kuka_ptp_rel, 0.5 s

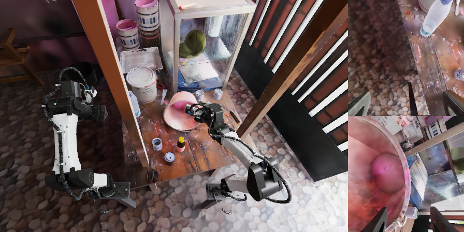R joints 22 74 48 6 0 -61, 392 -152 233, 87 35 -34, 46 -34 82, 56. L joints 12 78 99 -83 7 12, 281 348 304, 48 -3 -88, -3 -100 1, 94. Camera -172 -15 973, 56 -1 -83, 1 -100 2

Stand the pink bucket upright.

R: PTP_REL {A1 0.59, A2 12.59, A3 6.76, A4 5.87, A5 0.31, A6 -0.10}
R: GRIP(55.4)
L: GRIP(93.8)
